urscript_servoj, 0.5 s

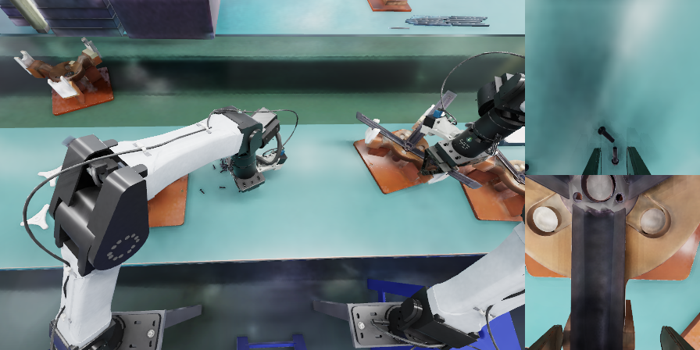R joints -26 116 98 -73 0 -41, 343 -477 97, -2 1 -100, 26 -97 -1, 73. L joints -40 131 105 -63 0 25, 340 24 26, 1 -1 -100, -90 -43 0, 20. Camera 69 -1 586, 47 -3 -88, -3 -100 2
servoj([-0.4506, 2.0302, 1.7044, -1.2720, 0.0042, -0.7149]) # right
rq_move(53) # right
servoj([-0.7037, 2.2946, 1.8410, -1.1040, 0.0030, 0.4313]) # left
rq_move(199) # left

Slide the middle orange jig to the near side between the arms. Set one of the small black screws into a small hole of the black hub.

servoj([-0.4391, 2.0329, 1.6492, -1.2495, 0.0350, -0.6982]) # right
rq_move(52) # right
servoj([-0.6964, 2.2957, 1.8062, -1.0950, 0.0031, 0.4383]) # left
rq_move(203) # left
